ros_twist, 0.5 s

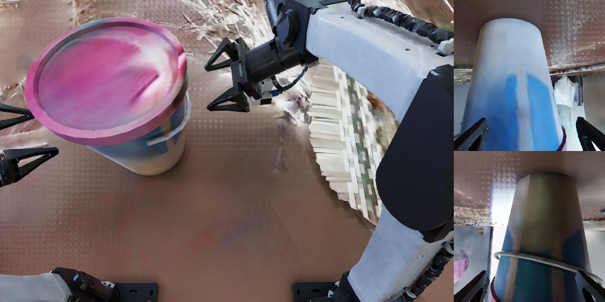R 383 26 171, -5 86 -51, -99 -9 -5, 93. L 276 329 172, 54 -66 -52, 78 62 3, 93. Camera 56 -2 555, 43 0 -90, 0 -100 0

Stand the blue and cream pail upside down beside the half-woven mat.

right_twist: {linear: {x: -0.022, y: 0.035, z: -0.047}, angular: {x: 0.33, y: 0.10, z: 0.21}}
right_gripper: {position: 0.093}
left_twist: {linear: {x: -0.023, y: -0.049, z: -0.051}, angular: {x: -0.16, y: 0.02, z: -0.05}}
left_gripper: {position: 0.093}
